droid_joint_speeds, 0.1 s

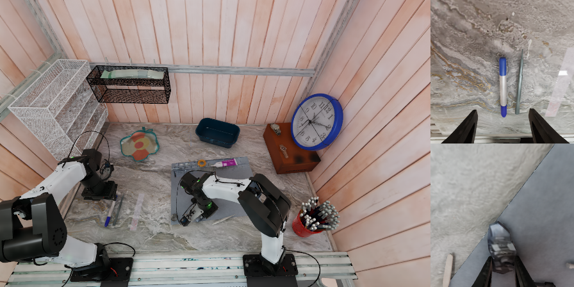R joints 51 107 65 -48 0 -81, 204 -58 15, 0 0 -100, 75 66 0, 25. L joints 10 87 58 -61 0 11, 243 348 78, -1 0 -100, -2 -100 0, 60. Camera -105 -59 853, 64 -5 -77, -3 -100 4

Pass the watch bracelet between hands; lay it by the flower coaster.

[-0.22, -0.29, 0.42, -0.48, -0.35, 0.12, 0.79, 0.14, -0.62, -0.10, 0.12, 0.98, 0.56, 0.34]
